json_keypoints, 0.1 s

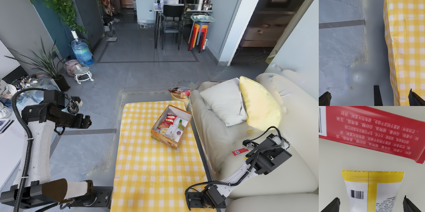R 221 -679 418, 0 0 -100, 52 -85 0, 76. L 270 354 726, 48 1 -88, 0 -100 -1, 92. Camera -119 -42 1275, 69 -1 -72, 1 -100 2
{"right": {"points": [221.0, -678.7, 538.4, 195.5, -637.5, 418.5, 245.6, -719.9, 418.3]}, "left": {"points": [212.6, 353.0, 831.2, 270.1, 298.0, 725.4, 270.5, 409.8, 726.6]}}

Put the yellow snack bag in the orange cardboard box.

{"right": {"points": [220.7, -678.9, 534.6, 195.6, -635.2, 415.3, 245.6, -719.0, 414.0]}, "left": {"points": [212.6, 353.0, 831.4, 270.2, 298.0, 725.6, 270.6, 409.8, 726.7]}}
